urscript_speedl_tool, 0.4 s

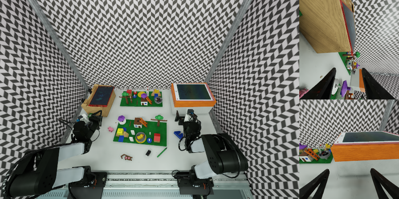R 238 655 424, 1 9 100, 100 2 -2, 92. L -351 659 410, 14 22 97, 25 -95 18, 57. Camera 795, -1 77 64, 100 1 0

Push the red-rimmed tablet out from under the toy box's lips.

speedl(in_tool([0.000, 0.000, 0.000, 0.00, 0.00, 0.00]), a=5) # right
rq_move(0) # right
speedl(in_tool([-0.022, -0.019, 0.038, -0.04, -0.04, -0.21]), a=5) # left
rq_move(97) # left
